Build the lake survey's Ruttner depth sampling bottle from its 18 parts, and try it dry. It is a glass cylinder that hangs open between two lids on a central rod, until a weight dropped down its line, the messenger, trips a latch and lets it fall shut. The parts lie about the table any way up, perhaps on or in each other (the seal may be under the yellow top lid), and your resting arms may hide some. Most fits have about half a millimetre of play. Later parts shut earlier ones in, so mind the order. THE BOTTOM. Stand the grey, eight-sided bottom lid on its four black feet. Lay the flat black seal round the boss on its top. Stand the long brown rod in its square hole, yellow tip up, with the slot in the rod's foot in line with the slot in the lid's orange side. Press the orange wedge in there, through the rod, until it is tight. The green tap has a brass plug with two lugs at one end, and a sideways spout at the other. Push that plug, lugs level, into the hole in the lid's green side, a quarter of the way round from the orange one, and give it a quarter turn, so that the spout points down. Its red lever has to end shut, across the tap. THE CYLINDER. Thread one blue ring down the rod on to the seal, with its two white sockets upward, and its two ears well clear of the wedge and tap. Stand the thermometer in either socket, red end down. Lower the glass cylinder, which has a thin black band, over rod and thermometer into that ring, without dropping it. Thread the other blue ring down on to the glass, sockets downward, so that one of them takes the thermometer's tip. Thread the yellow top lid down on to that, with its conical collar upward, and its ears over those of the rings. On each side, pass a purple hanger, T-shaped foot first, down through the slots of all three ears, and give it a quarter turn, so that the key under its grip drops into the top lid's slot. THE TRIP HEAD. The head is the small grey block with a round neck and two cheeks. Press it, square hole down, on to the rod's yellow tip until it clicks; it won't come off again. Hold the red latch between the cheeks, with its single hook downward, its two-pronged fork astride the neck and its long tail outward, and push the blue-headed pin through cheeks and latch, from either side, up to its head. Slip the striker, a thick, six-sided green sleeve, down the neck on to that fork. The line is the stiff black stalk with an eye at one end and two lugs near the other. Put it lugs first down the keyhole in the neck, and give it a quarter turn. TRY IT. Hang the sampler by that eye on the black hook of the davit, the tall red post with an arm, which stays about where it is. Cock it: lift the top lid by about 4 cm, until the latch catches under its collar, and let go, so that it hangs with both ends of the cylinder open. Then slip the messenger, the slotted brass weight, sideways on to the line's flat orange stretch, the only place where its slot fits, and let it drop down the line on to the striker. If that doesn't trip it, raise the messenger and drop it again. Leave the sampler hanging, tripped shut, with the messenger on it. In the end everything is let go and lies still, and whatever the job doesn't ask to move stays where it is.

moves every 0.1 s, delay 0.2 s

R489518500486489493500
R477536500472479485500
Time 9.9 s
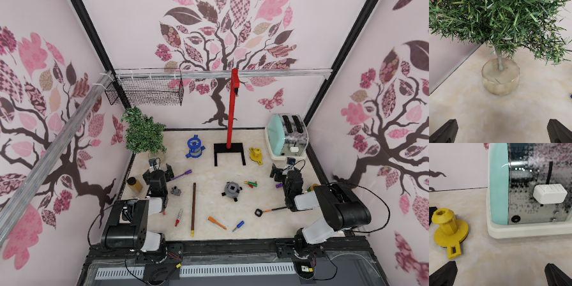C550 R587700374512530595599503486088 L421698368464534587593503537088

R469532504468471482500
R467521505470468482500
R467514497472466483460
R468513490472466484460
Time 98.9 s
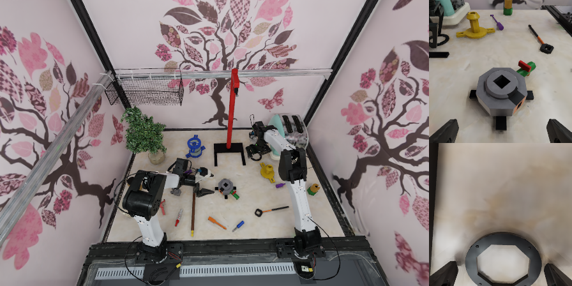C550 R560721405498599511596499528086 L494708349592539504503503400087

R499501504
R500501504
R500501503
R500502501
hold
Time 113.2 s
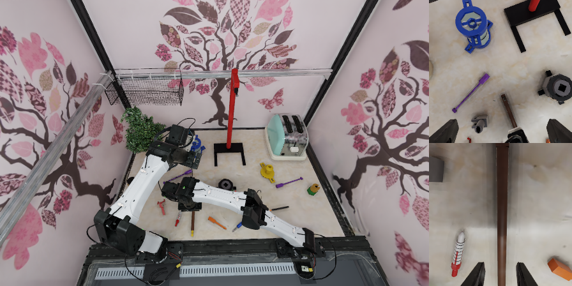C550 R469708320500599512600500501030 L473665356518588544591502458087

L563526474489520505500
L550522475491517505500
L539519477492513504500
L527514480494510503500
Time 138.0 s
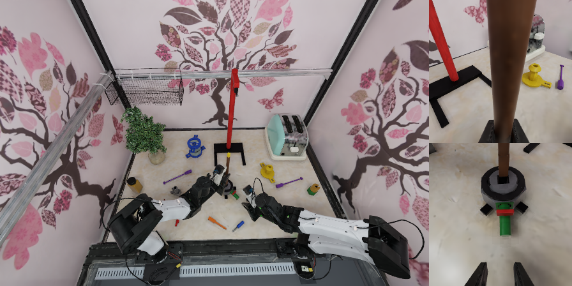C550 R533705326452567556576500565025 L513686352565523572574502433014

L498503500
hold
hold
hold
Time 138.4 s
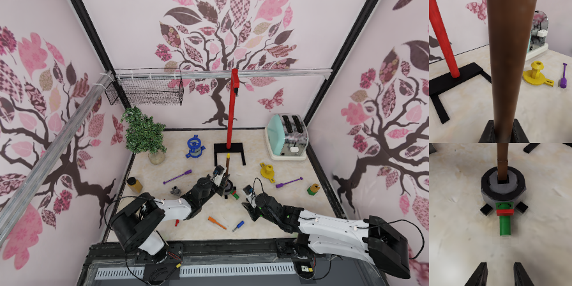C550 R533705326452567556576500565025 L512688352563524574575502434014

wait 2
L500504499
L500506499501499499490
L500509499
L500505500
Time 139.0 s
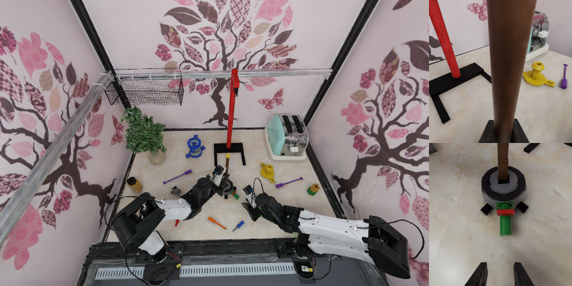C550 R533705325451567556576500565025 L512688352563523574576502435014

L500502500
hold
hold
hold
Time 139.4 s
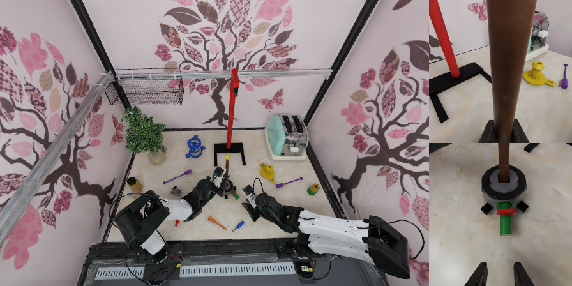C550 R533705325452568555575500566025 L512689352563522574576502435014

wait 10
L500501501
L501502502501500499490
L500505502
L500507502
L500500500
L500500500500500500490
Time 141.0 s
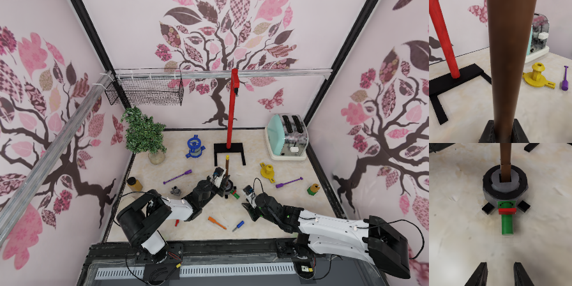C550 R533705325452568555575500566025 L513689352563519575576501435014

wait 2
L500501501
L500501502
L500504502
L500507502
L501508501
L501511500
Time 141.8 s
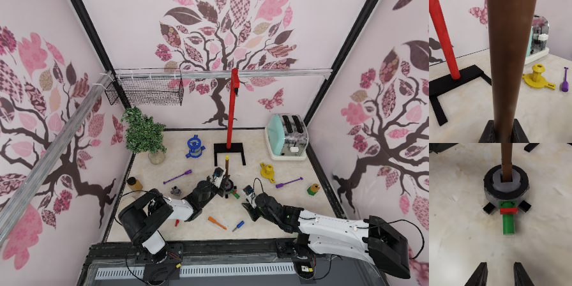C550 R533705325452568555575500566025 L513689352563519575576501436014

L500513500
L499514500
L499517500498500503490
L499520499497500503490
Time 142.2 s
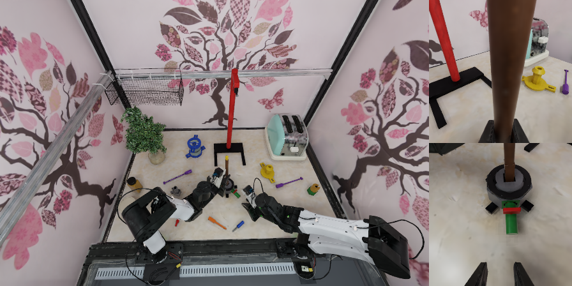C550 R533705325452568555575500566025 L513690353563516576577501436014

L499521499497500504490
L498522499496500505490
L497524498495500505490
L497526498495500506490
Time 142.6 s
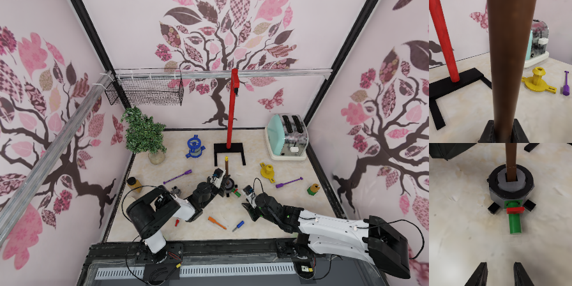C550 R533705325452568555575500566025 L513690353563514576577501436014

L497525498495500506490
L498525498494501507490
L497525498494500507490
L497525498494500507490
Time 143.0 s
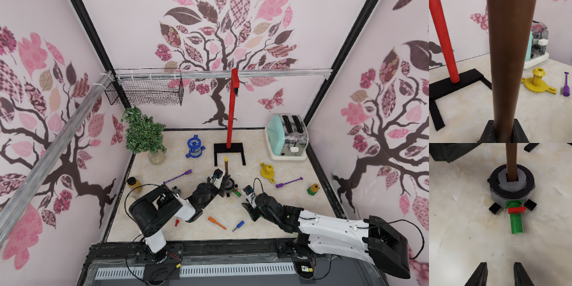C550 R533705325452568555575500566025 L513691353564513576577501436014

L497525498494501507490
L497525498494501507490
L498524498494501507490
L499524497493501507490
L499522498494501507490
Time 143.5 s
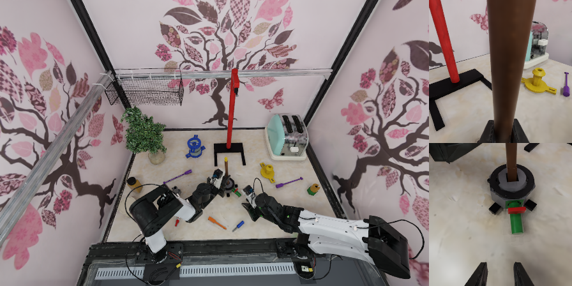C550 R533705325452568555575500566025 L513691353564512576577501436014

L499518499495501506490
L499515499496501505490
L500512499497501504490
L501510500498501503490
L501509500498501503490
L501512500498501503490
L501515500498501504490
L501517500498501504490
L501519500497501504490
L500523499497501504490
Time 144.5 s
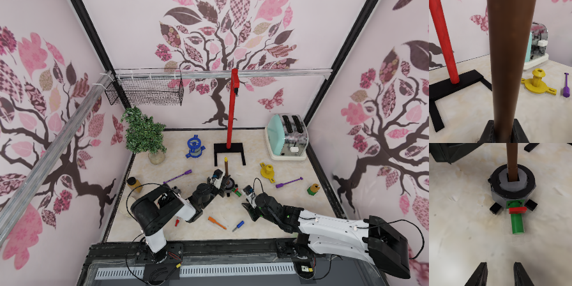C550 R533705325452568555575500566025 L514691353564511576577501436014

L500524499496501505490
L499524498495501506490
L499524498494501507490
L499524498494501507490
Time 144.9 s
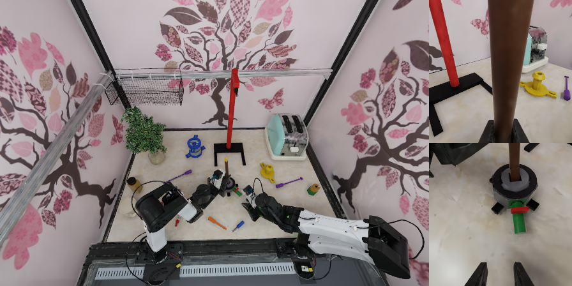C550 R533705325452568555575500566025 L514691354564508577577501436014

L499524498494501507490
L498524498494501507490
L498524498494501507490
L499524498494501507490
L499524497494501507490
L499504497494501507490
L498484497494501507490
L497485497494501507490
L499487499497501504490
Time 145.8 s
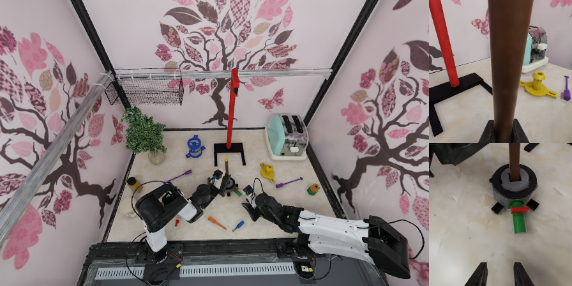C550 R533705325452568555575500566025 L514691354564510576577501436014

L503495501
L504497502
L503496501
L503496501
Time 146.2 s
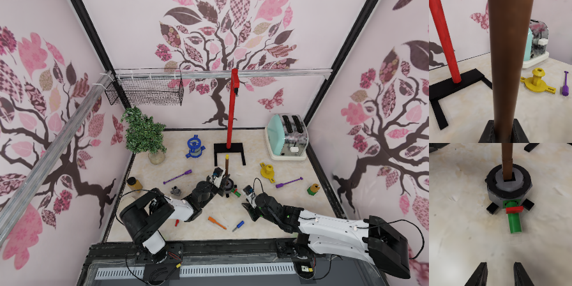C550 R533705325452568555575500566025 L513688353563516576577501436014

L502495500
L501495500
L501495500
L501495500
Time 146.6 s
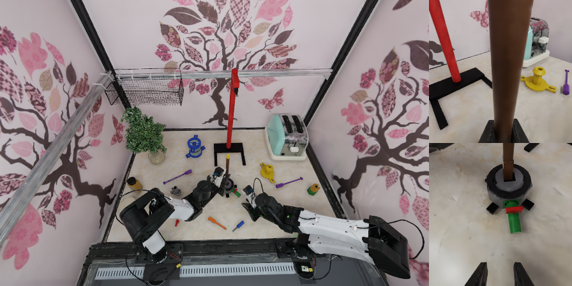C550 R533705325452568555575500566025 L513688353563517576577502436014

L501495500
L500495500
L500495500
L500496501
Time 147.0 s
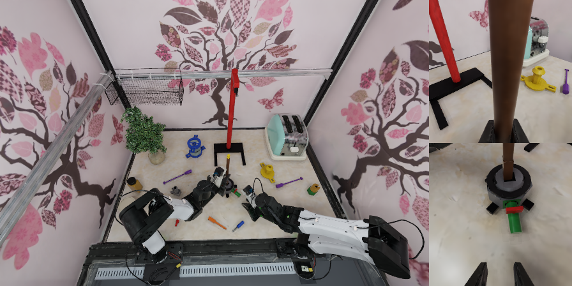C550 R533705325452568555575500566025 L513688353563517576576502435014

L500496501
L500496501
L500496501
L500496501
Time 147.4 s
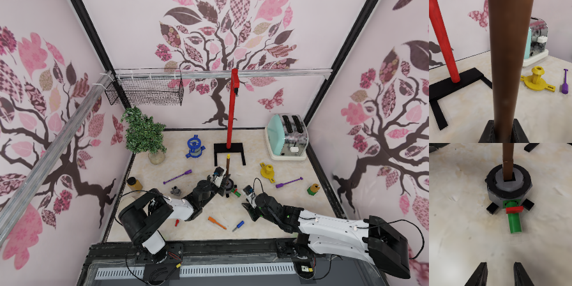C550 R533705325452568555575500566025 L513688353564517575576502435014

L500496501
L500496501
L501496500
L501497500
L501497500
L501497500
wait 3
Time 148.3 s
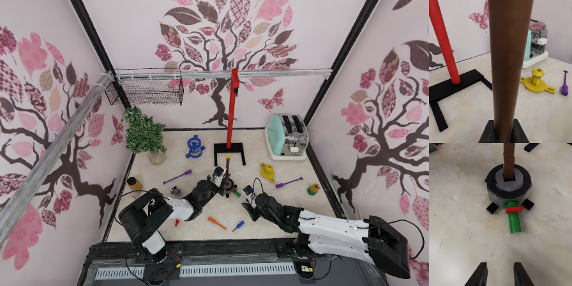C550 R533705325452568555575500566025 L513687353564516575576502435014

hold
L498499500497499502490
L497498500495498505490
L500484502498497502490
L503474504501497499490
L502494504499497501490
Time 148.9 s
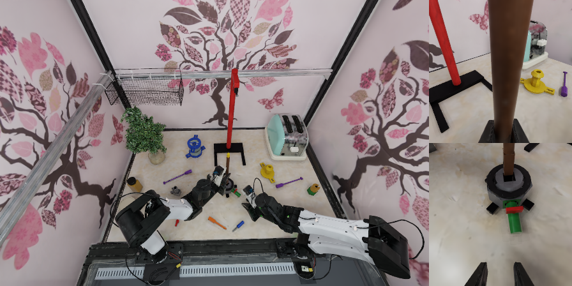C550 R533705325452568555575500566025 L513684353563516576576502435014

L501516501496497503490
L499528499494498506490
L500532499494498506490
L499526498495499505490
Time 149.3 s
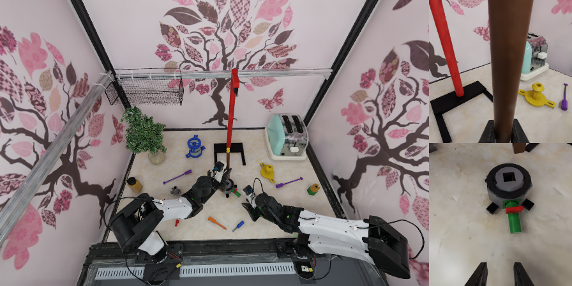C550 R533705325452568555575500566025 L514679355562513577578502437014

L498522498495499504490
L498517498496499503490
L498516497496499503490
L498516497496499503490
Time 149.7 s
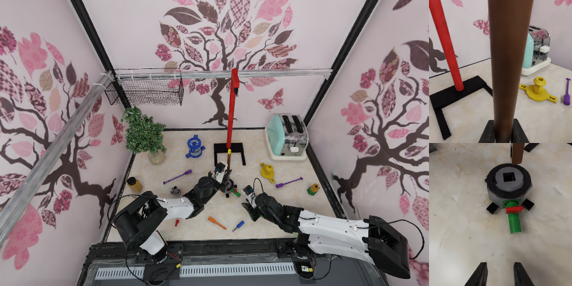C550 R533705325452568555575500566025 L514681355561515578578503438014

L498516497496499503490
L498516498497499503490
L498514499497499503490
L498510499
L499503499
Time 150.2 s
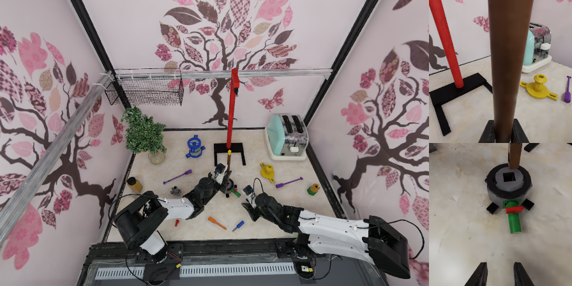C550 R533705325452568555575500566025 L514684354561517578579502438014

hold
hold
hold
L513504498497511507490
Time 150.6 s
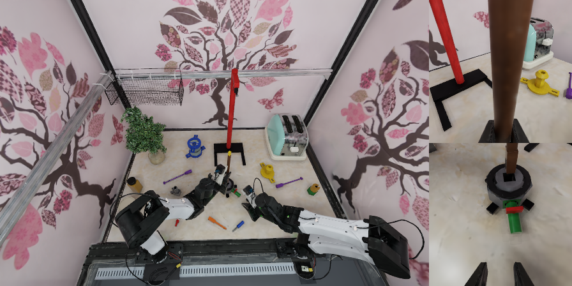C550 R533705325452568555575500566025 L514685354560519578579503439014

L526509497495521513490
L539499500496532515490
L546489503499539513490
L540493505500544510490
L534502504500547508490
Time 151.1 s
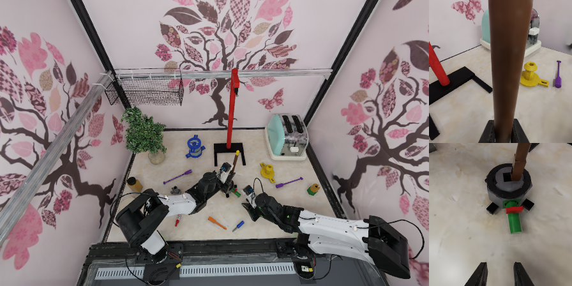C550 R533705325452568555575500566025 L520685355570528566567506426014

L520513503497549505490
L512515501496550502490
R483491498496483503500 L503510500495549496490
R467483497492466505500 L497503500495547491490
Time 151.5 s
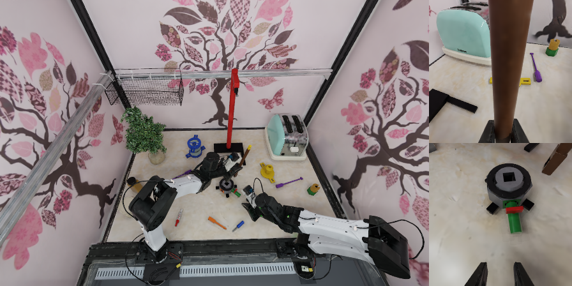C550 R533705325452568555575500566025 L528686362587534535534509406014

R463463518495460511500 L492498502495540487490
R464448534499459516500 L488494505496533486490
R479440544505462521500 L487493505497524487490
R489438545509463523500 L488492505498518489490
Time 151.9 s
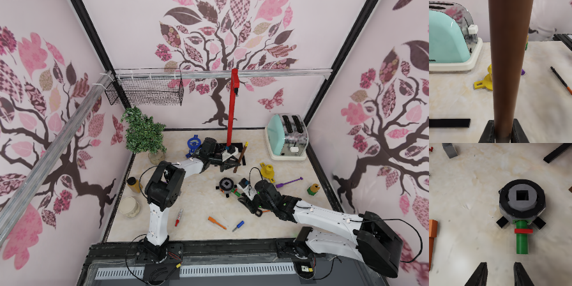C550 R527700332439568541562508578025 L528690370595530500499504400014

R505441544514468524500 L491493499498513492490
R514443544517473524500 L494493495498510494490
R516452538517479521500 L496494493498507495490
R513459535516483518500 L497495494498506496490
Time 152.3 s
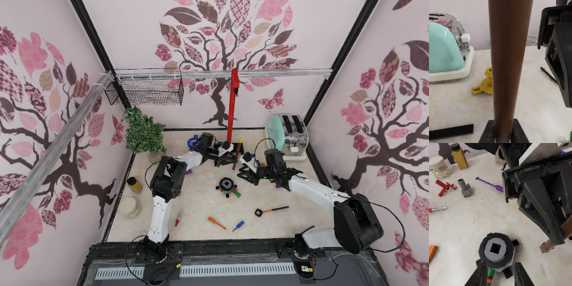C550 R527682356418550530540511591025 L525689374596523488486504401014

R504472524513486514500 L497496496498505496490
R500482517509489510500 L497496497498505497490
R498490506506492507500 L497497498499504497490
R498492501504494505500 L497497499499502498490
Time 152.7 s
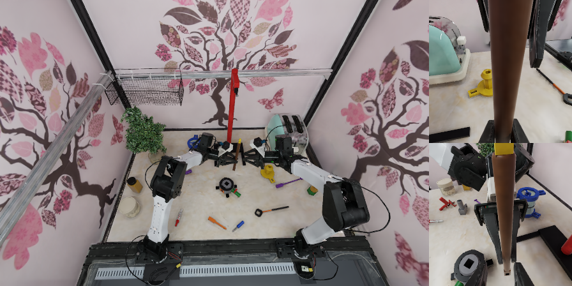C550 R532672370409533526529504596025 L525689372596521484483504402014

R498493498503496504500 L498499499
R499495498502497503500
R500496498501497502500
R500498497500497502500
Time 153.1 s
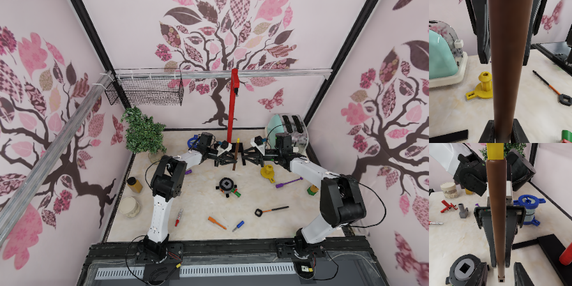C550 R531671372407528524525501597025 L524688372596519481480503402014

R500499498
hold
hold
hold
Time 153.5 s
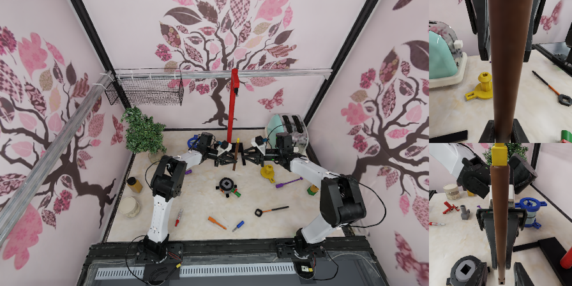C550 R531670371406527522523501597025 L524688372596519481480504402014

hold
hold
R495499504501502499500
R491499508501503499500
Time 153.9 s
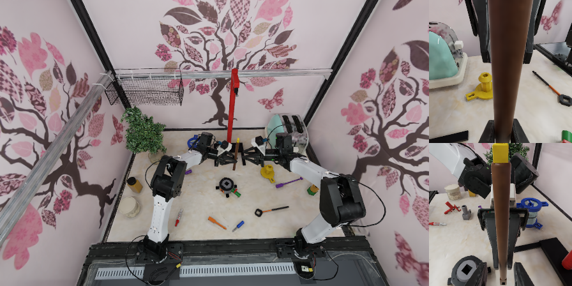C550 R531670371406526521522502597025 L524687372596519481480504402014

R484501508501503499500
R478504508
R477505505
R479505505500502499500
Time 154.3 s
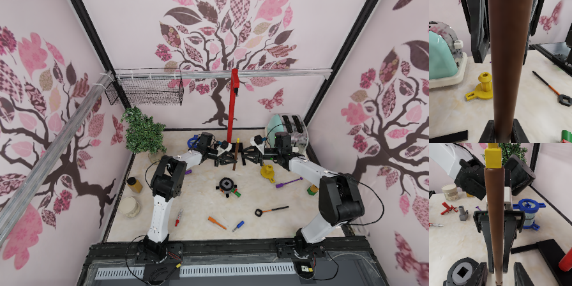C550 R529670372406526522523500597025 L524688372596519481480503402014

R485503505
R487503505500502500500
R491501504
R494501503
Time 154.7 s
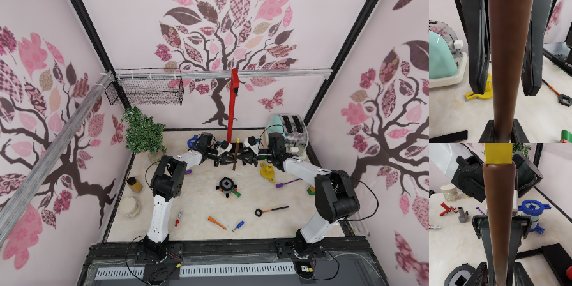C550 R524672373406527522522500597025 L524688372596519481480503402014

R495499502
R496499502
R496500501500501499474
R496500501500501499474
